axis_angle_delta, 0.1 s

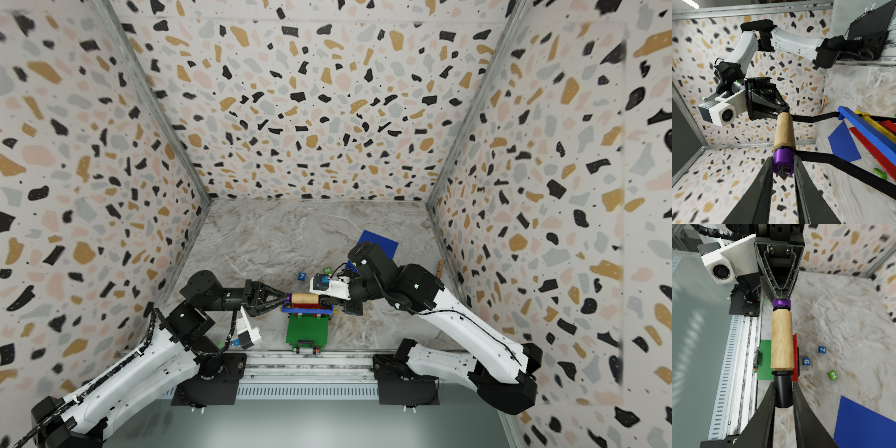R 110 -52 284, 8 72 -69, 99 -1 12, 18. L 109 61 282, 3 -100 -1, 3 1 -100, 22. Camera -133 -52 872, 64 -3 -76, 0 -100 4

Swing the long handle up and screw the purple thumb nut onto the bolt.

right position: 0.1 0.0 0.0; rotation: -0.44 0.04 -0.90 1.0; gripper: 0.0
left position: 0.0 0.0 0.0; gripper: 4.4
